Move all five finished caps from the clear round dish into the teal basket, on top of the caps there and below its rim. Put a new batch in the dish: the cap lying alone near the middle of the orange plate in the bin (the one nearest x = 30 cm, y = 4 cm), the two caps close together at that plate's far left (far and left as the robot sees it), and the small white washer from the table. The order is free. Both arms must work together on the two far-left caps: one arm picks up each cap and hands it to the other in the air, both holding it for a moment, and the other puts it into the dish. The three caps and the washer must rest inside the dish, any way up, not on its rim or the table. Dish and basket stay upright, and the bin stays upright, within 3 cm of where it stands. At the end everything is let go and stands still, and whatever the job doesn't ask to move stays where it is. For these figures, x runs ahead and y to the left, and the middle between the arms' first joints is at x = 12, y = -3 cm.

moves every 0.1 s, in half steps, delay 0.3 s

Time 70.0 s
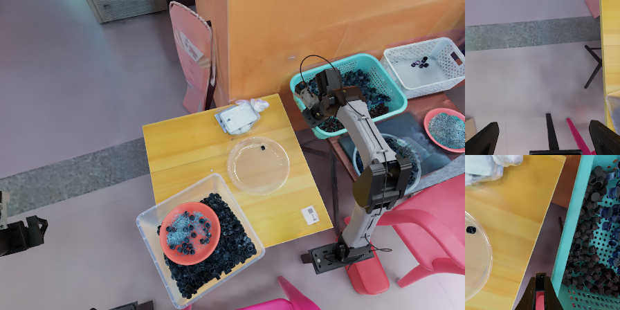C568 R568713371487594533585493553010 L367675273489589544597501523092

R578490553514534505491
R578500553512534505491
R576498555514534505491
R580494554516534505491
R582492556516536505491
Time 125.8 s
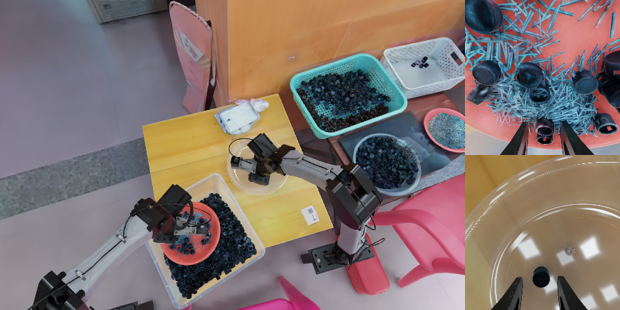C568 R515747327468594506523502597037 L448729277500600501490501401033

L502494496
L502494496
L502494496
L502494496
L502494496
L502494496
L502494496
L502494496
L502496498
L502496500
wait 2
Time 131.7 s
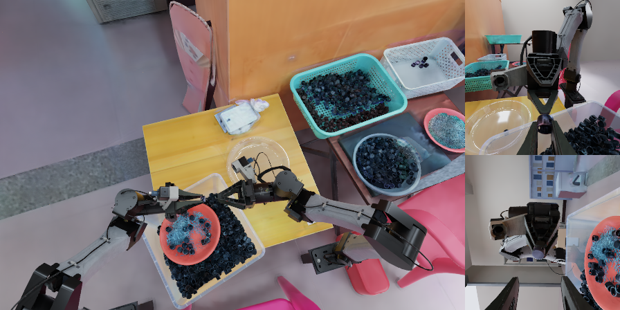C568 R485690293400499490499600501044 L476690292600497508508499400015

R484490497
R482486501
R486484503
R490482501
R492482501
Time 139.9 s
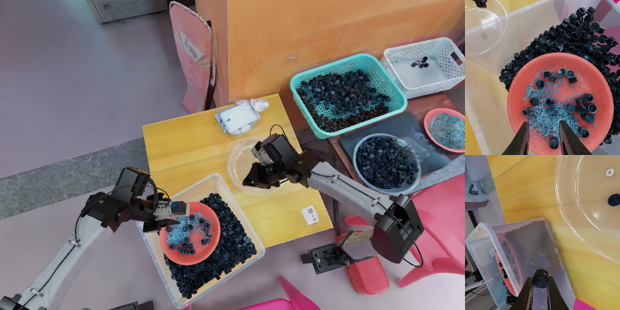C568 R509718312440580496580560504016 L456706282557582498498499400031

R548566551517502453500 L464526501510506549500
R548564549515504453500 L466522504511504545500
R541550541513504461500 L468522504509504543500
R533540534510502469500 L470520502507502542500
R526530526508502475500 L474522502507502536500
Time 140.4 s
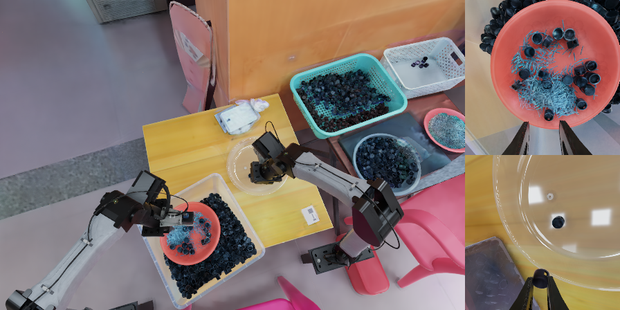C568 R517732319468595501594532507016 L450712279527596498492500400031

R522530523508502477500 L474522504506500528500
R519532519507502479500 L478524504505498518500
R517530517505502484500 L482528497503496510500
R513522513503502490500 L483528491498496506500
R509518511504502494500 L489520493
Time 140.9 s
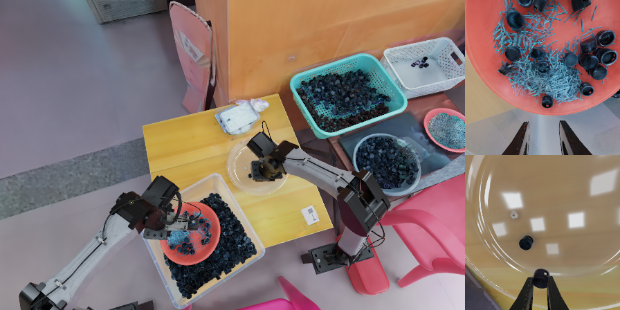C568 R522740323484599505598516507016 L445717279506600501489502401031

R505518510 L494510496
R505524508 L496510496
R506526504 L496508496
R510526501 L496506496
R514526497 L496504496
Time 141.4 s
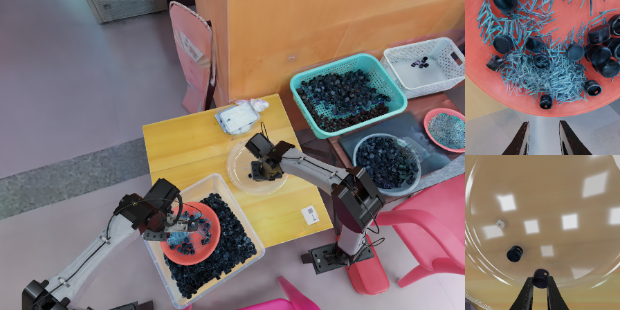C568 R522742325487599507599513508016 L444721278503600500489501401031

R514526495 L496502496
R516526495498502494500 L496502496
R518526493498502494500 L496502496
R518526493498502494500
R517524491496502494500
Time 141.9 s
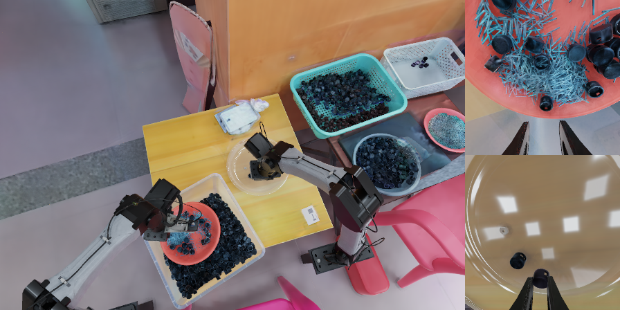C568 R521743326486599508599513508016 L444721278503600500489500401031

R517524491496502494500 L500494500
R517522491496502494522 L502494500
R516518495498502494522 L502494500
R510510499500502496513 L502494500
R506504502 L500494500
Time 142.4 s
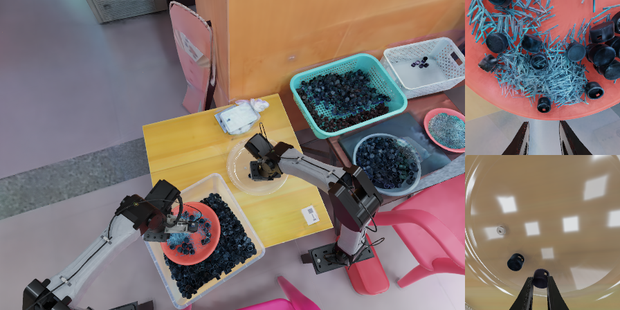C568 R522745325487599507599512508024 L443722277502600500490500400031

hold
hold
hold
hold
hold
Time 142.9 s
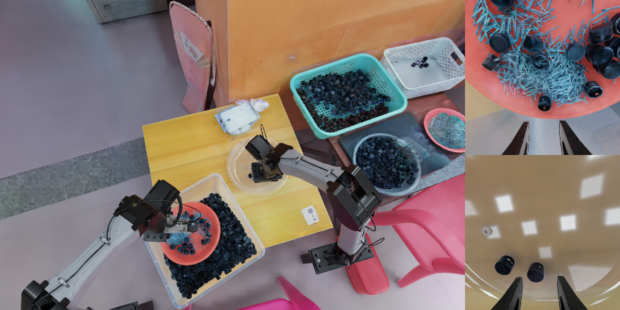C568 R524747325489599507599510508037 L443722277503600500490501400031

hold
L502510496
L502520494502502502500
L500520494
L498520494
L500518496
L498520496
L498516498
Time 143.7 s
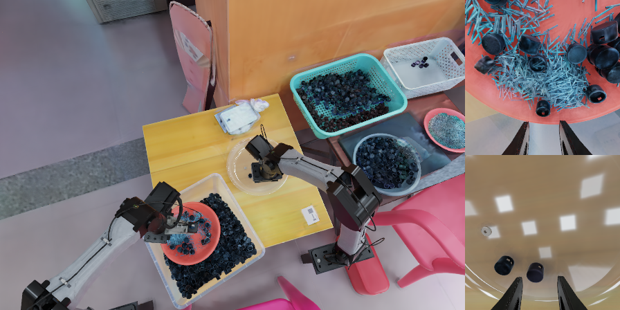C568 R524747325489599507599510508037 L444724277503600501490501401031

L498516498
L498516500
L498514500
L500512504
L500510504
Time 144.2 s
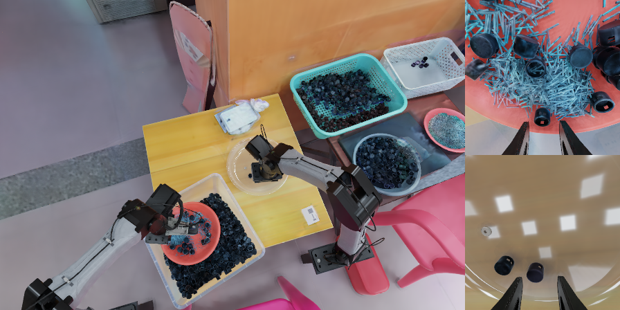C568 R524747325489599507599510508037 L443727276503600501490501401031

L500510502
L500510500
L500508500
L498510500
L498510500
L498510500
L498508500
L500508500
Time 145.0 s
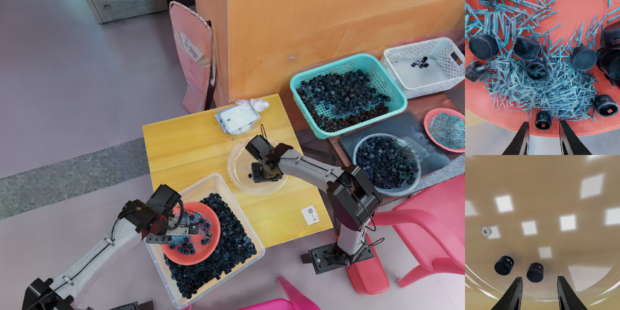C568 R524747325489599507599510508037 L444728277503600502490502401031

L500508500
L500508500
L500506500
hold
hold
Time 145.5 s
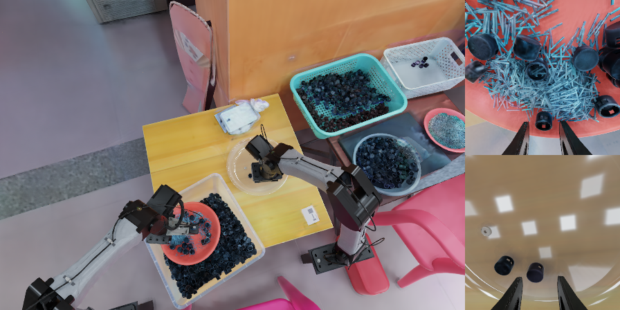C568 R524747325489599507599510508037 L444728277502600502490502401031

hold
hold
L500500500500500500478
L500500500500500500478
L500500500500500500489
L500500500500500500494
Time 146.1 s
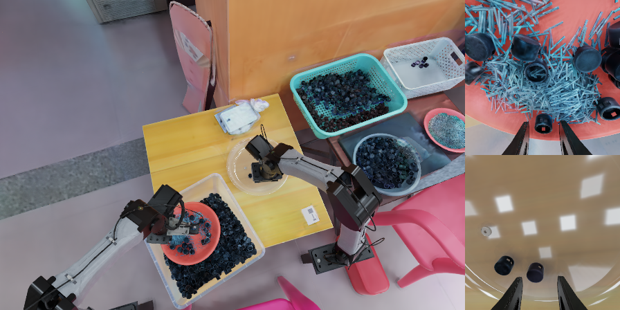C568 R524747325489599507599510508037 L444729277502600501490502401021

L500500500500500500494
L500500500500500500494
L500500500500500500504
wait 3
R496482496499500510508 L500490500
R492466495497500520508 L500480500
R479438485495498536500 L504462502501498486500
R464410478496496550500 L511446507502498474500
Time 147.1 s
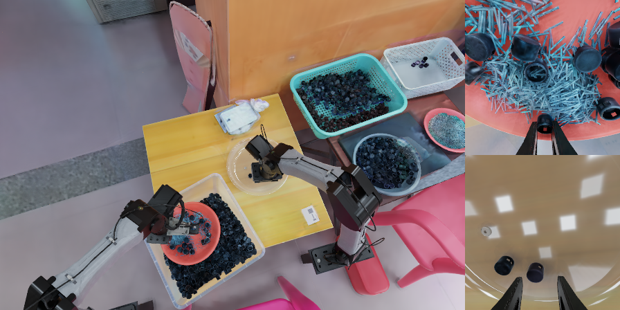C568 R524747325489599507599510508041 L444729277502600501490502401016

R450398470496494560500 L525434512503498456500
R443402460494492563500 L533422518504496444500
R444410452490492561500 L543418519506498437500
R444412448488492559500 L551422516503500434500
R446408450488494559500 L553426512501502434500
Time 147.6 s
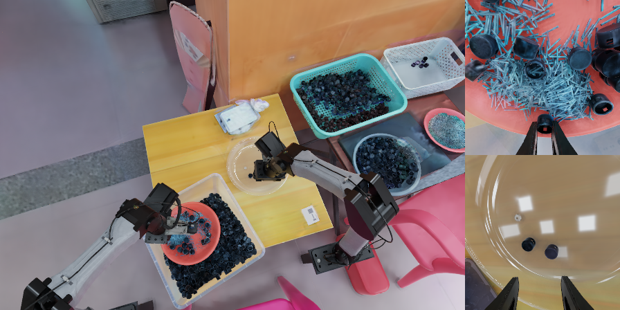C568 R519735323464593506593536507044 L444725277513599500493500400016

R446404448488494561500 L553428508499502434500
R448404446486494561500 L550430502499502434500
R450406441484492559500 L548432499497502434500
R451408437482490557500 L546430499497502434500
R453410435482490555500 L544428499495500434500
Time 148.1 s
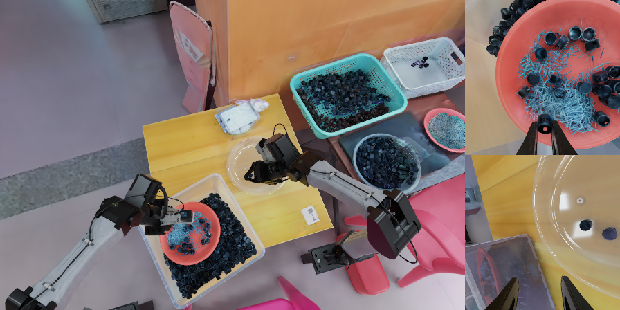C568 R510720316432573504573567508044 L454717283548588503497506400016

R451414429482488555500 L542426495493500434500
R449418425482488553500 L542424493493500436500
R448430422480488552500 L539424491491500436500
R450438419477488548500 L535424491489500437500
R452452423475488542500 L531428490486502439500
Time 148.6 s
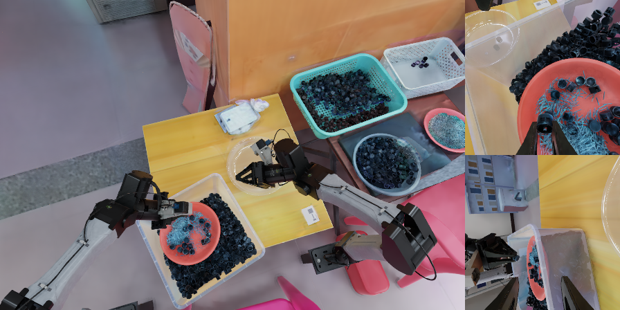C568 R500704310409541502541591508044 L463710288577564507501509400016

R453462429477490538500 L527430488482502441500
R458480447478492528500 L525434488480504443500
R465502462477494516500 L525442486476504446500
R468506478481498509500 L525454486470506448500
R471500482489500509500 L525478490463506457500
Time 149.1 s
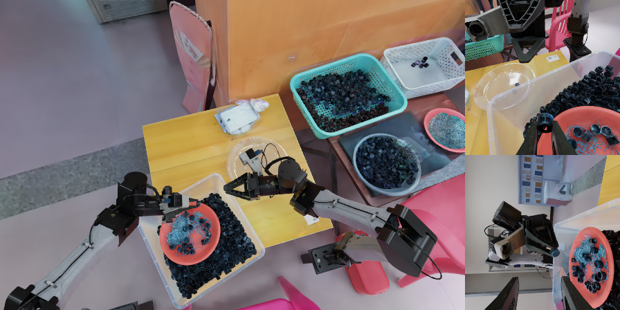C568 R489691297400506493506600507044 L472698292596526511508515401016

R477500488492500505500 L519506489456508475500
R475500490 L509514491461506491500
R473496490 L501506492476504496500
R473488488 L499498492488504499500
R473480492 L500502494492504501500
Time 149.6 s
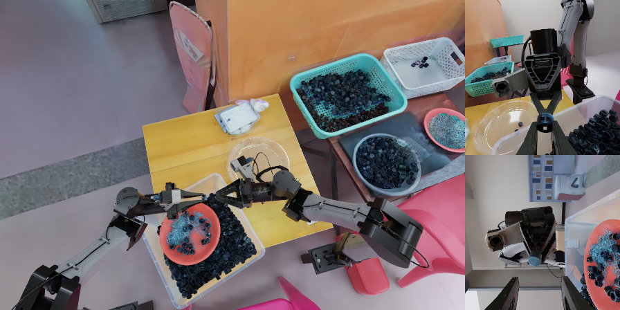C568 R484692294400501493501600498044 L477691293599498510510506401016

R472474496504500506500 L500504494
R468472496504500506500 L500502494
R470472496504498506500 L500502496
R470472496504498506500
R472474498504498506500
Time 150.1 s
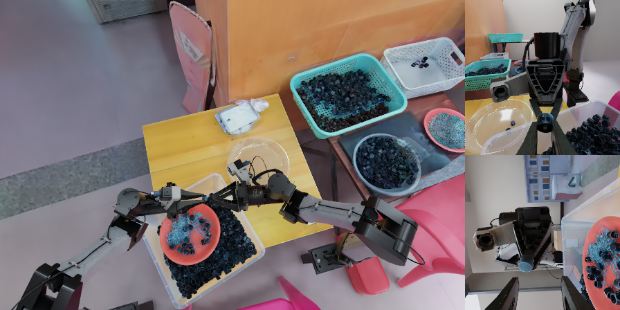C568 R481694293400502493502600497044 L477690293600498509509500400016

R476476496504498504500
R482476497504498504500
R484476497504498506500
R486474497504498506500
R486476497504498506500
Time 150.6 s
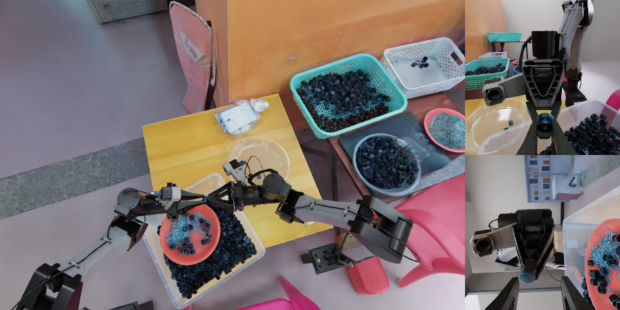C568 R479694293400502493502600497044 L477690292600498508508500400016

R486472495504498506500
R490480497504500504500
R494488496
R498496500
R498496500
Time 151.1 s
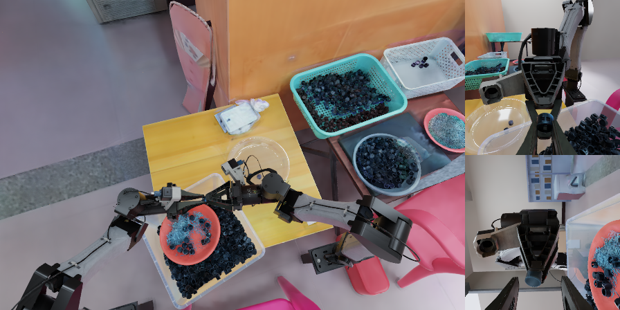C568 R477691292400500492500600498044 L477690292600498508508500400016

hold
hold
hold
hold
R502498498500498502465
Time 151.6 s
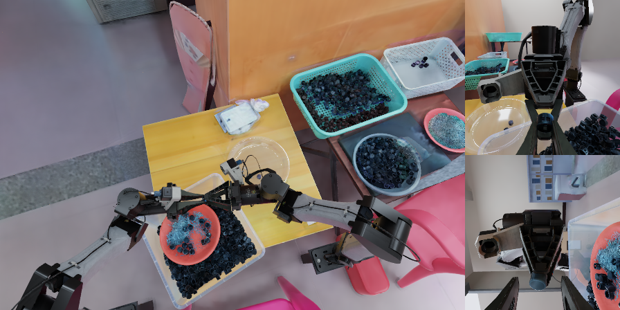C568 R477691293400500493501600498044 L477690292600498508508500400015

R502498500500498502465
R502498500500498500484
R502502498500498500495
R502502500500500500495
R502502500500500500495
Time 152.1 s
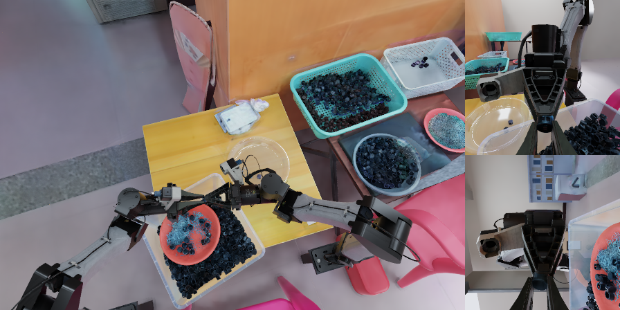C568 R477690292400500493500600499015 L477691292600498508508500400015

R502502500500500500504
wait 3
L500498500502500498518
L500498500502500498518
L500500500500500500510
L500504500
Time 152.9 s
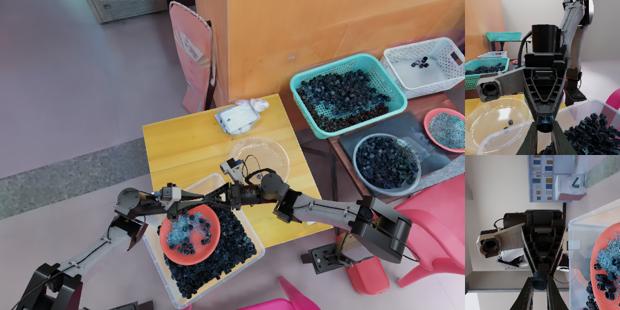C568 R477690292400500493500600499015 L477690292600498508508500400022

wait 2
R506504500500500496500 L486504499
R514504501499500492500 L472504498
R537510513502500478500 L451502493
R560506524506500470500 L431494495
R569498541514500469500 L435482493
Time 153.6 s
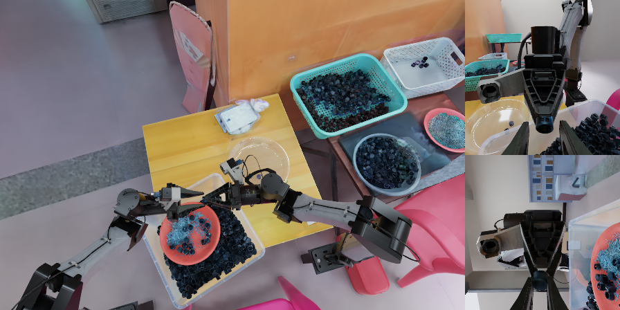C568 R477692292400503493503600498015 L476691292600498508508500400032

R560490550518498471500 L449472488508504495500
R548488557522494470500 L459474485506504498500
R544486561524492472500 L459478485
R540490561524492472500 L459478487
R537500564524492470500 L459480489504502498500
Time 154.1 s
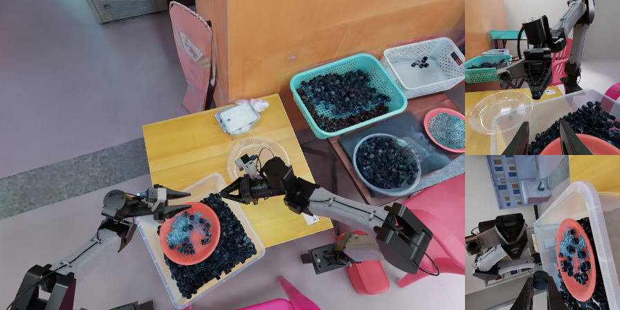C568 R490702300407536494536593492015 L465693292600499509509498400032

R533522564522492466500 L459482489
R533536566522494464500 L459482489504504498500
R535546566521496460500 L467480488506504498500
R535550568521498458500 L475480488506504498500
R535554568521498458500 L483480489
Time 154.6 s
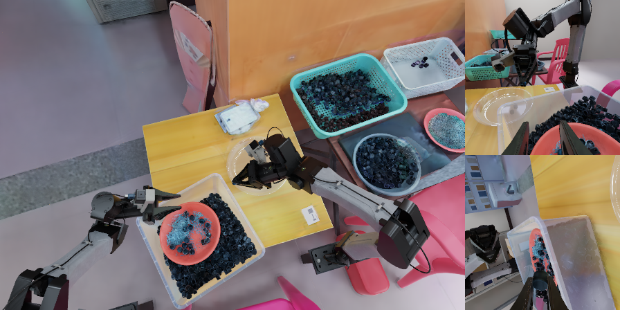C568 R500707311420560494560580499015 L458693292600498510510498400032

R537558570519500457500 L487480491
R539562567517500455500 L491480493
R541562569517502453500 L492480495
R543564567517502451500 L492480495
R545562569517502451500 L492480495506500500500
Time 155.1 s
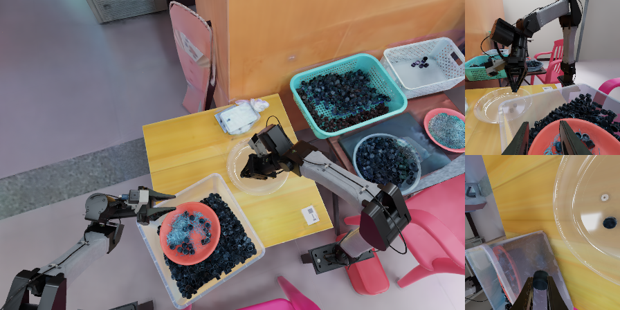C568 R507720320441581496581559504015 L456693291600498508508498400032

R545560565515502453500 L494484494
R545558563513502453500 L496492498
R540546553511504461500 L498500500
R531534546512504469500
R529526538510504473500
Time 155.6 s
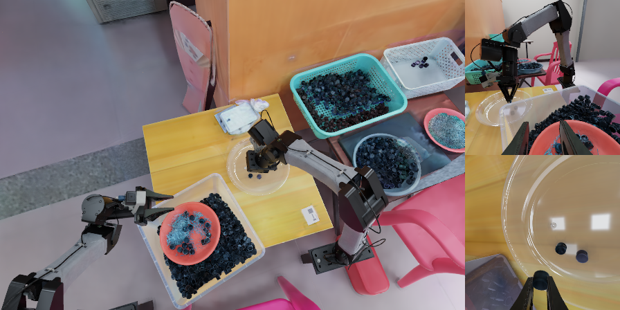C568 R514733329468595500594532507015 L455690290600497508508501400032

R525526534508502475500
R522528530505502480500
R520530525503502484500
R516522521503502488500
R513518519503504492500
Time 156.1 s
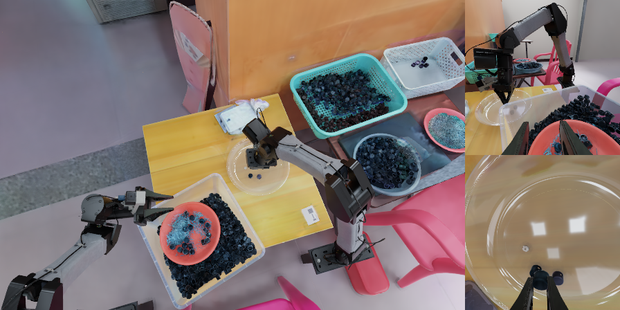C568 R518740335483598505598516508015 L455691290600497508508500400032

R511516519504504494500
R511518519502504496500
R513522515502502494500
R513522513
R511522509
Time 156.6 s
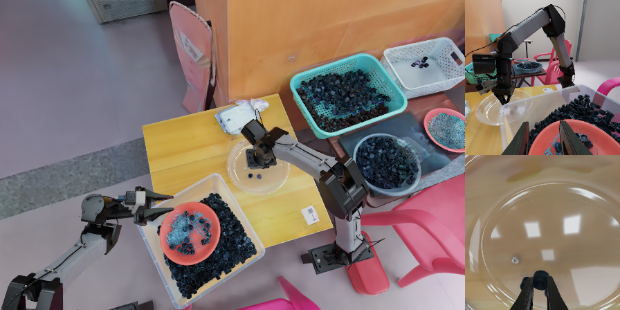C568 R519743337486599506599513508015 L455691290600497508508500400032

R512522505498502494500
R514520503498504494500
R514518503498504494500
R514518503498504496500
R514518503498504494500
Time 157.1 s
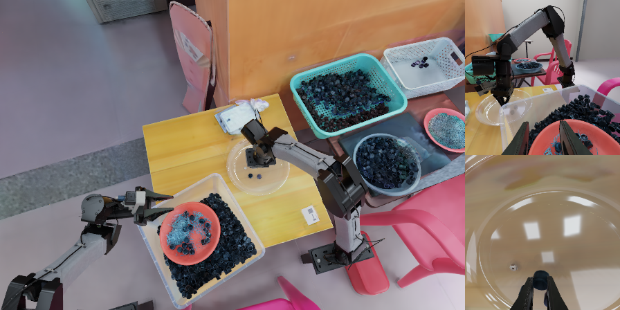C568 R519744338487599507599513509015 L455691290600497508508500400032

R514518501498504494500
R514516499498502494523
R510510497498502496523
R508506497498502498513
R504506498
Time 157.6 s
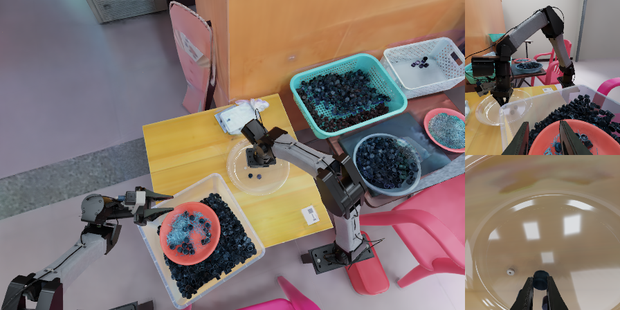C568 R519746338487599507599512508024 L455691290600497508508500400032

R502504498
hold
hold
hold
hold
